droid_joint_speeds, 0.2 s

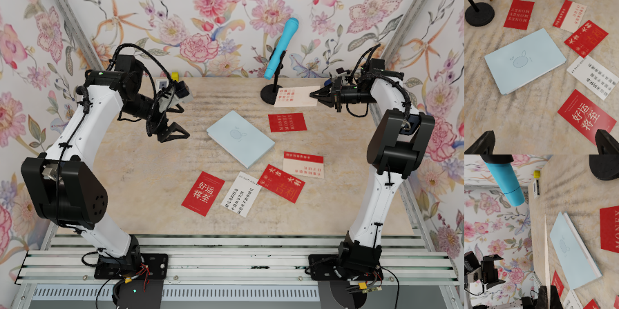R joints -12 131 114 -58 -69 14, 503 -248 180, 29 90 -34, -5 -34 -94, 1. L joints -5 95 91 -68 42 62, 344 160 234, 18 -68 -71, -96 -27 1, 91. Camera -134 17 823, 53 0 -85, 0 -100 0

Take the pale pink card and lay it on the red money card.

[0.04, 0.20, -0.19, 0.55, -0.01, 0.19, 1.00, 0.00, 0.00, 0.00, 0.00, 0.00, 0.00, 0.00]
